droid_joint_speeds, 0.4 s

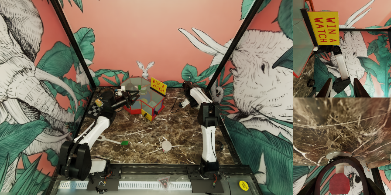R joints 4 138 121 -64 33 -102, 505 -355 67, 18 -54 -82, 97 25 5, 70. L joints -10 76 51 25 46 -90, 368 113 325, 55 -84 0, 0 0 100, 32. Camera -122 58 874, 65 0 -76, 1 -100 1

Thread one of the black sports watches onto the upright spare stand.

[0.00, -0.02, -0.04, 0.03, -0.01, -0.02, 0.35, 0.00, 0.00, 0.00, 0.00, 0.00, 0.00, 0.64]
